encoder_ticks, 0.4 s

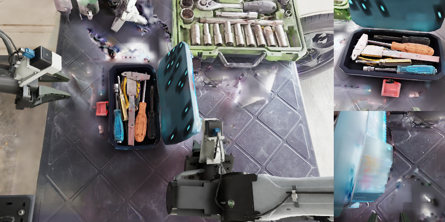R joints 87 93 48 -36 50 81, 143 -115 83, 77 7 -63, 5 -100 -5, 22. L joints -15 79 50 -34 49 54, 257 193 160, 11 -81 -58, -99 -14 1, 39. Camera -2 0 704, 35 -6 -94, -2 -100 5
3040,3107,2599,1643,2617,2970,22,1882,2943,2618,1665,2602,2661,39

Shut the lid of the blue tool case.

2954,3065,2539,1735,2647,2824,20,1882,2943,2618,1665,2602,2661,40
